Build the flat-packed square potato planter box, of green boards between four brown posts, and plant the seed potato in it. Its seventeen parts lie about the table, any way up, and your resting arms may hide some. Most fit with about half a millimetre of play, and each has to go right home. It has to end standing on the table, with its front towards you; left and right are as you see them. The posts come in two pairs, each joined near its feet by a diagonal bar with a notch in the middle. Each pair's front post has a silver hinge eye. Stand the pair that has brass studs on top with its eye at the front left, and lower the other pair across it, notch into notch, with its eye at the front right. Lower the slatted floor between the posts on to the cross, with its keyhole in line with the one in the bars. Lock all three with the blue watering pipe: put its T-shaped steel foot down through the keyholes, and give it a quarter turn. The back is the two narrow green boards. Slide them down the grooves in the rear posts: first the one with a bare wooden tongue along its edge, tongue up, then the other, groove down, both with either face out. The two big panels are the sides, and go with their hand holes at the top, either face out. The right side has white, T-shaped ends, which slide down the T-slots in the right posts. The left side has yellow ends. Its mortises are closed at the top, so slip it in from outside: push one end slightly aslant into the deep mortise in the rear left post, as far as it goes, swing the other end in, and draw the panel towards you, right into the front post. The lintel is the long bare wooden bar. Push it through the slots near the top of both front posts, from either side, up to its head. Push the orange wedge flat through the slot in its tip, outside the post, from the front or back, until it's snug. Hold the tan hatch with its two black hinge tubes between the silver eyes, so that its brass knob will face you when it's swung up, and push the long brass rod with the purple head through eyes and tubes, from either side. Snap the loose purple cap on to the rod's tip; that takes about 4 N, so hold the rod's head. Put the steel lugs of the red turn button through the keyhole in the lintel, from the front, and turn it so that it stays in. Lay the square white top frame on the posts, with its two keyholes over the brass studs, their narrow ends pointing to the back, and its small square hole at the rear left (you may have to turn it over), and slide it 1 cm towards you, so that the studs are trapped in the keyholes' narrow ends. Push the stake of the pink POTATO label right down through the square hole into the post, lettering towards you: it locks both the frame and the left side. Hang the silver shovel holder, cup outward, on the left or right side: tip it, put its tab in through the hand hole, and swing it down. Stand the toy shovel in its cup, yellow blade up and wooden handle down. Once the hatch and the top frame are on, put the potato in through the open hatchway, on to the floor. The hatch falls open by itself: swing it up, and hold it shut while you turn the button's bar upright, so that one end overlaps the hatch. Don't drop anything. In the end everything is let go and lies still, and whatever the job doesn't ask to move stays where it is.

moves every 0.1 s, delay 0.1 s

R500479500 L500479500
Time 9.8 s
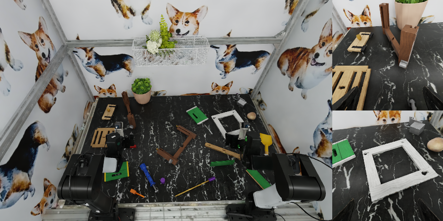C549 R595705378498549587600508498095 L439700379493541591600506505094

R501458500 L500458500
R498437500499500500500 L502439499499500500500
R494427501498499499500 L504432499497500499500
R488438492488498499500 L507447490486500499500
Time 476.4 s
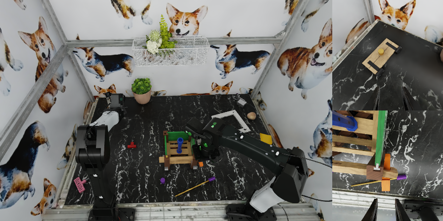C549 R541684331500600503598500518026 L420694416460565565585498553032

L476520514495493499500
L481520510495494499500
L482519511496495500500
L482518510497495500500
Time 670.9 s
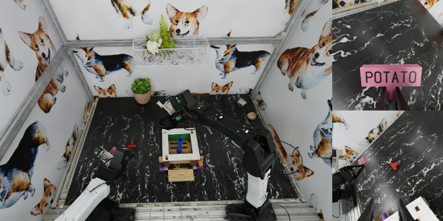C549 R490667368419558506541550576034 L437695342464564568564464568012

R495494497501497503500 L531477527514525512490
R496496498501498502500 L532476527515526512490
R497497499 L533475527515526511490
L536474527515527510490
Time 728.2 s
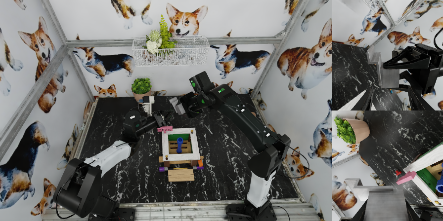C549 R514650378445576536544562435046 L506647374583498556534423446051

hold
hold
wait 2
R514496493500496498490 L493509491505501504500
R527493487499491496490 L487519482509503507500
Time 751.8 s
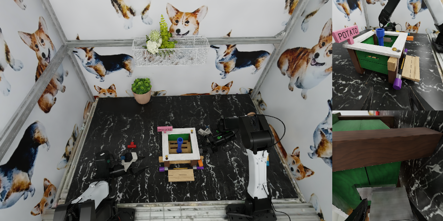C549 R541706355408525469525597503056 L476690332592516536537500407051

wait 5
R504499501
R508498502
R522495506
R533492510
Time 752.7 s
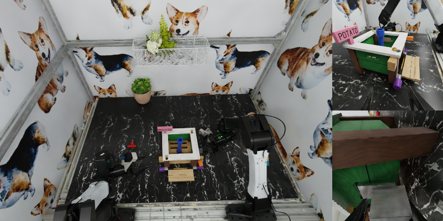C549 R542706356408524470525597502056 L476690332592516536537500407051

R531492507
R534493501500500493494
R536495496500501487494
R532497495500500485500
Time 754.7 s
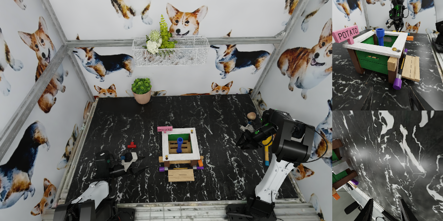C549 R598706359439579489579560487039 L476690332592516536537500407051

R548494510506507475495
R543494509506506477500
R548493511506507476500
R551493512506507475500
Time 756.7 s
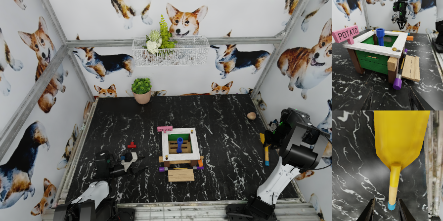C549 R635709360492600495596506472035 L476690332592516536537500407051

R514484512508502491500
R513484512507502492500
R512485512507502492500
R512485512507502492500
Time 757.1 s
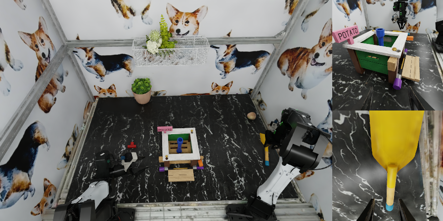C549 R636709360493600495596505471035 L476690332592516536537500407051

R510486511507502493500
R507490508505501495500
R504495505502501498500
R502500502
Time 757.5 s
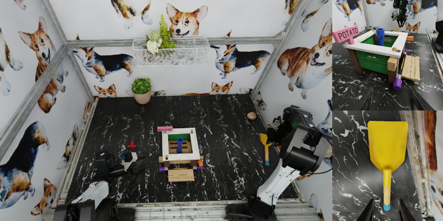C549 R639705363499600502595501470035 L476690332592516536537500407051

R500502500
R498504498
R498505498
R498505498
R498505498
R498505498
R498505498
R498504498
R499504498
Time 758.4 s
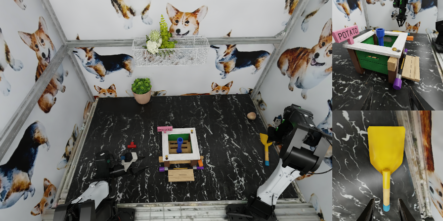C549 R639704364500600502595501469035 L476690332592516536537500407051

R499502498
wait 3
R500511500
R500521500
R500524500
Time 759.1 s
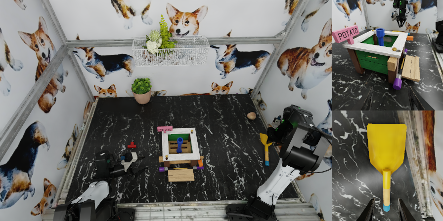C549 R639706363499600501595501469035 L476690332592516536537500407051

R500525501499499500500
R502521503
R503518504
R502516503
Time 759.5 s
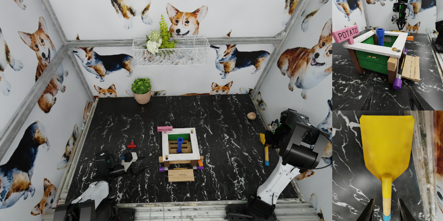C549 R639712362498600499595502469035 L476690332592516536537500407051

R502512503
R502511503
R501511502
R501513501
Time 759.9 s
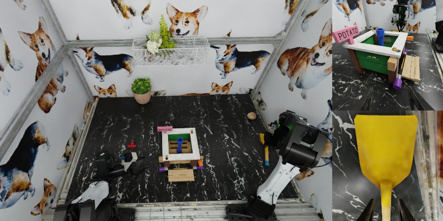C549 R639715363499600500595501469035 L476690332592516536537500407051

R500514501
R501510501
R501507501
R501504502
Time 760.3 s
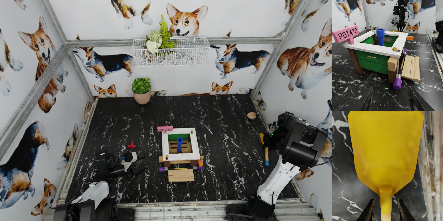C549 R639718363498600499595501469035 L476690332592516536537500407051

R500504501
R500504500
R500504500
R500503500
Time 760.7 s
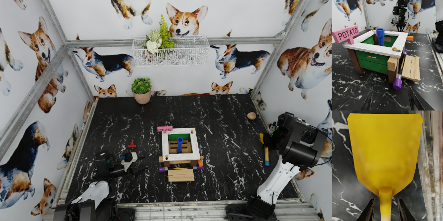C549 R639719363499600500595501469035 L476690332592516536537500407051

hold
hold
hold
hold
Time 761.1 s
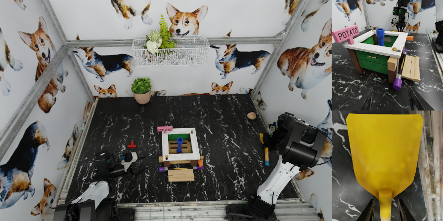C549 R639719363499600500595501469035 L476690332592516536537500407051

R499501500
R499501500
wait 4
R499500500500500500466
R499500500500500500466
R499500500500500500486
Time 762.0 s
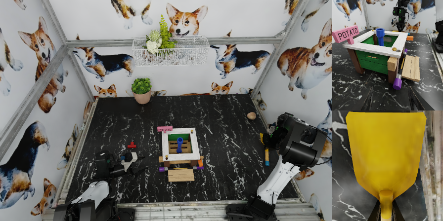C549 R639719363499600500595501469015 L476690332592516536537500407051

R499500500500500500486
R499500500500500500486
R499494500
R499489499
R499477499
R500465500
R500466501
R502470503
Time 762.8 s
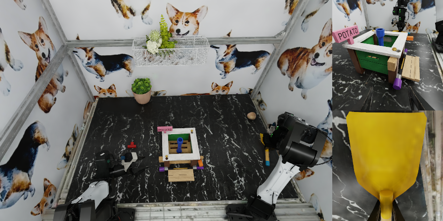C549 R639717362498600498595501469015 L476690332592516536537500407051

R501477502503500498490
R502481502503500498490
R502481503503500498490
R503481504503500498490
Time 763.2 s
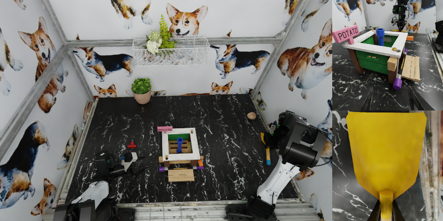C549 R639715362498600497595501469015 L476690332592516536537500407051

R503483504503500498490
R503488504503500498490
R501495501
hold
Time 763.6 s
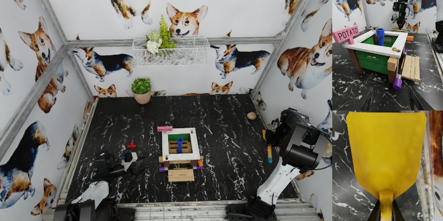C549 R639710363500600501595501469015 L476690332592516536537500407051

R500502499
R500502500
R500502500
R500502500
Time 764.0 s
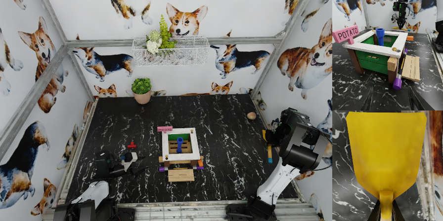C549 R639710363499600500595501469015 L476690332592516536537500407051

R500502500
R500502500
R500502500
R500502500
R500502500
R486496500501499505490 L503495502495500498495
R472489499502498510490 L507489504490500496495
R460483498503496514490 L509484506487500495500
R464483497503497512490 L507484507490500496500
R461481496503497514490 L506483509488499495500
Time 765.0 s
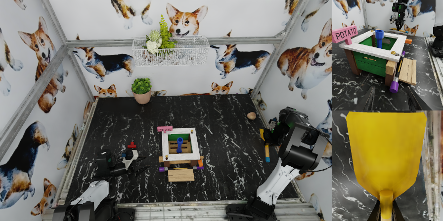C549 R634708364494600502596506472015 L478688332593516534536492407047

R457482494503497516490 L506484508485499494500
R451481493503497518490 L508482508483499493500
R460484493502498515490 L506485508487499495500
R459482494503498516490 L506485508487499495494
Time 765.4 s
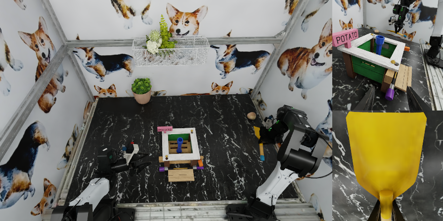C549 R624703364483598505595518476015 L480683334594515532534479409047

R457482494503498517490 L507483509486499494494
R450479493503497519490 L509481509484499493500
R459483494502498516490 L506485508488499495500
R459481494502499516490 L506483509488498495500
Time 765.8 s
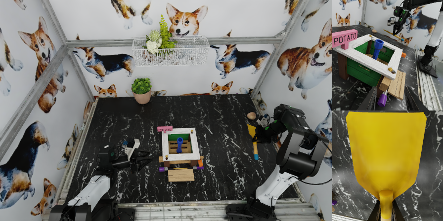C549 R613698363471595508593530481015 L483680335595514529532464413041

R458481494502499517490 L507481511488498494500
R451478493502498519490 L509478511486499493500
R460482494501499516490 L506482510490499495500
R460480494501499517490 L506481510490499495500
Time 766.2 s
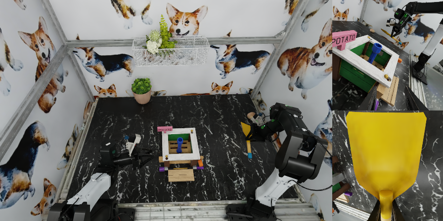C549 R603693363459591510590542486015 L485676337595512527530450419041

R458480494502499518490 L507480510489499494500
R451477493502498520490 L509478511487499493500
R460480493502499517490 L507482510491499495500
R461478494502499517490 L507480510491498495493
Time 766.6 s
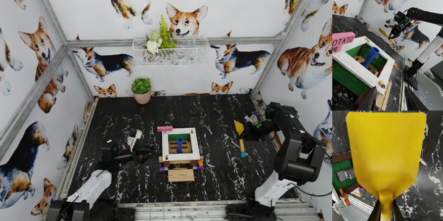C549 R592688362448585510584553490015 L487672338596511526527438426041

R459478495502499518490 L507479510490498494493
R452475495502498520490 L509476511488498493500
R461479495501499517490 L506480511491498494500
R463478496502499517490 L507479511491499494500
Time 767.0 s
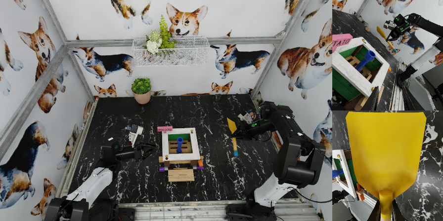C549 R581683361438577511577563495015 L489668340597509525523428434035

R461477496502499518490 L507478511489499494500
R454475495502498520490 L509475511488499493500
R463478497502499517490 L507479510492498494500
R464476499503499517490 L507480510491498494500
